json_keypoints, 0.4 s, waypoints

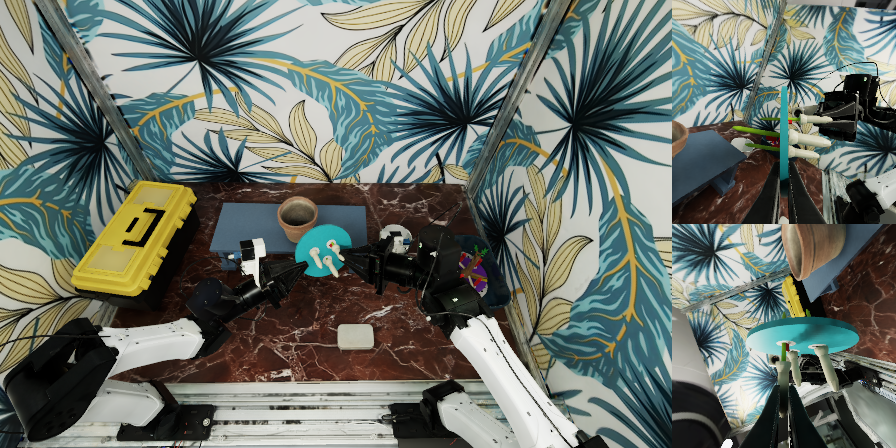R 246 -91 326, 39 90 -20, -38 -3 -92, 10. L 255 1 276, 44 -86 24, -86 -34 38, 6. Camera -115 -56 882, 62 -2 -78, -1 -100 2
{"right": {"points": [198.8, -199.2, 349.5, 251.7, -90.9, 340.0, 240.3, -91.9, 312.3]}, "left": {"points": [201.8, 104.7, 247.6, 243.9, -3.5, 280.8, 266.2, 5.3, 271.1]}}

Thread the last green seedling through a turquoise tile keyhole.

{"right": {"points": [203.0, -195.3, 348.8, 256.1, -88.3, 333.3, 248.3, -88.9, 314.9]}, "left": {"points": [202.1, 104.8, 247.6, 246.7, -2.4, 279.5, 263.9, 4.5, 272.0]}}
